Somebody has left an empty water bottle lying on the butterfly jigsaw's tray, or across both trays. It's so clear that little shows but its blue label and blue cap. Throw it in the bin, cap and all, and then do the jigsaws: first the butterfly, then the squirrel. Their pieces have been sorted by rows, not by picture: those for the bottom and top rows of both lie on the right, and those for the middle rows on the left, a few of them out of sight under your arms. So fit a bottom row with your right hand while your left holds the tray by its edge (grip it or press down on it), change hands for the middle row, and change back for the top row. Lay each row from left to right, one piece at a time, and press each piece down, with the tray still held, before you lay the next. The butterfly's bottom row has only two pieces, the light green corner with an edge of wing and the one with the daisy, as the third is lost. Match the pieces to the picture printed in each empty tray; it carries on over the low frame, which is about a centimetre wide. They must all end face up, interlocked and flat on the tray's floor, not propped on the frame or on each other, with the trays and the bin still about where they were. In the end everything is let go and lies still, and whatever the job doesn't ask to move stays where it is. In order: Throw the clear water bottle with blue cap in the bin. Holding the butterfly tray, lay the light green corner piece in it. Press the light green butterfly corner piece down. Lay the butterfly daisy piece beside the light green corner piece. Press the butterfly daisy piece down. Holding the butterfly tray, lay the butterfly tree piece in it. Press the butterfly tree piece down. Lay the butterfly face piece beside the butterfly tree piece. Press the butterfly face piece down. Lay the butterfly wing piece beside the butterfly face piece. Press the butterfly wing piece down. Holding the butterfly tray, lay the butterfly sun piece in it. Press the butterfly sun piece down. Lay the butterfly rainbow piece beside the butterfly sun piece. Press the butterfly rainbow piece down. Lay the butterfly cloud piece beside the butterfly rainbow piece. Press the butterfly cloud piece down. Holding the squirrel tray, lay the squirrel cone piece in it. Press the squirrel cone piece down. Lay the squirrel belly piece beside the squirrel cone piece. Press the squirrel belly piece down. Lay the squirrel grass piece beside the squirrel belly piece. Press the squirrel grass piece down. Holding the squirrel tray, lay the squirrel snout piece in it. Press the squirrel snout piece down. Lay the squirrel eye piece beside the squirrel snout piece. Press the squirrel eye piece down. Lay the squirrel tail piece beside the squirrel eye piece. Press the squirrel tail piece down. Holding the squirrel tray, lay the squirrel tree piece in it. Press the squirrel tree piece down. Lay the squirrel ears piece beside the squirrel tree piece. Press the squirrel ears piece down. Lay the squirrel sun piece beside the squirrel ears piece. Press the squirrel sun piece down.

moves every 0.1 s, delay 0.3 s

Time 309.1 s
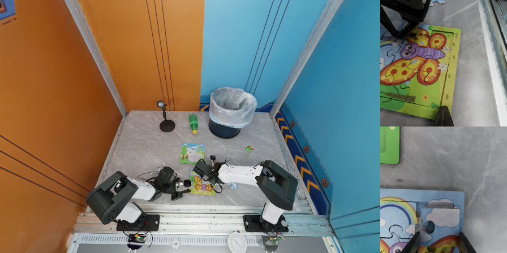C551 R528718340507592540599497489039 L499720321581558504505500400000

R498496502 L492512493495498506500
R499496501 L492512493495498506500
R499496501 L492512494495498506500
R499497500 L492512494495498506500
